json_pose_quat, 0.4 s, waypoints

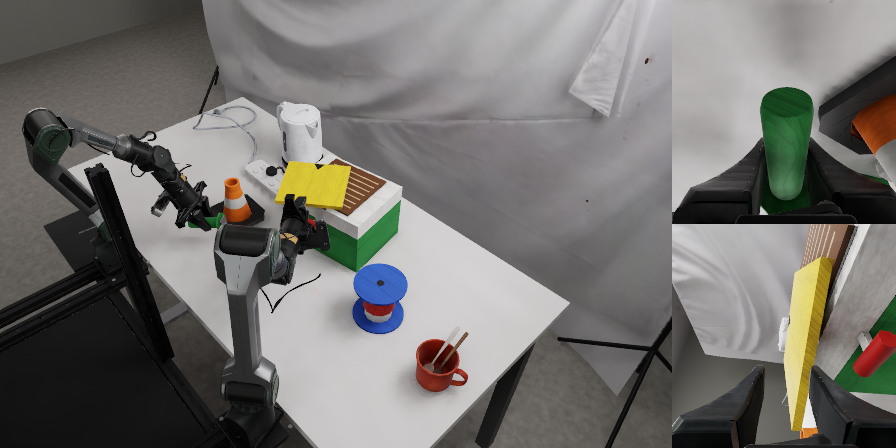R 359 -15 197, 80 60 -5, 2 -12 -99, 35. L 213 216 80, 30 -36 -88, 77 63 0, 28. Camera -230 -798 1037, 49 55 -68, 75 -67 0
{"right": {"position": [0.359, -0.015, 0.197], "rotation": [0.599, -0.665, 0.289, -0.340], "gripper": 0.035}, "left": {"position": [0.213, 0.216, 0.080], "rotation": [0.218, 0.416, 0.877, -0.102], "gripper": 0.028}}

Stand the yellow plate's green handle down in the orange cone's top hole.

{"right": {"position": [0.354, 0.001, 0.174], "rotation": [0.627, -0.650, 0.308, -0.299], "gripper": 0.034}, "left": {"position": [0.212, 0.216, 0.080], "gripper": 0.016}}
